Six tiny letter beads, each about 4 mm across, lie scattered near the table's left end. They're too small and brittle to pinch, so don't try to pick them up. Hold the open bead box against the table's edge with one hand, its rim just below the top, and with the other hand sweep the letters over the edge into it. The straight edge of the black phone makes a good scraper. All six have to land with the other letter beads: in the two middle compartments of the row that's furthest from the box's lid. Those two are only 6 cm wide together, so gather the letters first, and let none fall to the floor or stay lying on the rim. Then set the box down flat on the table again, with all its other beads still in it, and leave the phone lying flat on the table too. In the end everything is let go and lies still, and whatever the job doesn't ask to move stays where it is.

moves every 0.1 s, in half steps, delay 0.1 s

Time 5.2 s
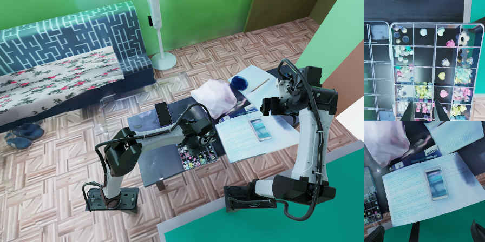C558 R587650356500588547600500500092 L516710342521597511534503406021

L518492499499506496500
L518492499499504496500
L514494498
L508496497
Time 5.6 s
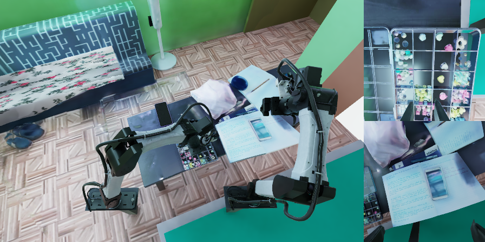C558 R587650356500588547600500500092 L517709342523597511533503406021

L504498497
hold
hold
hold
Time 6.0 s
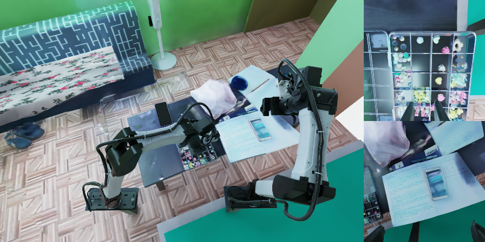C558 R587650356500588547600500500092 L518709342524597510532502405021

hold
L506512497498500502500
L513524494497500507500
L513538492496500511500
L509540491496500511500
L503528495497498507500
